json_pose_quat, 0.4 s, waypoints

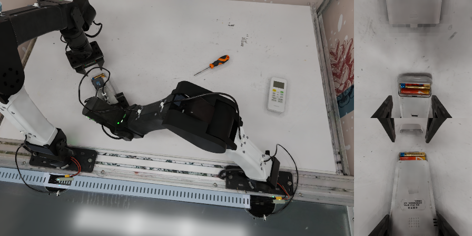R 211 205 14, 67 47 -57, 58 -82 1, 56. L 303 274 49, -4 1 -100, 58 -81 -3, 47. Camera -114 -67 719, 38 4 -93, 11 -99 0
{"right": {"position": [0.211, 0.205, 0.014], "rotation": [0.137, -0.844, -0.272, -0.442], "gripper": 0.056}, "left": {"position": [0.303, 0.274, 0.049], "rotation": [0.010, -0.952, -0.306, 0.016], "gripper": 0.047}}

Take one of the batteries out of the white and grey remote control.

{"right": {"gripper": 0.045}, "left": {"position": [0.298, 0.267, 0.055], "rotation": [0.001, -0.949, -0.314, 0.004]}}
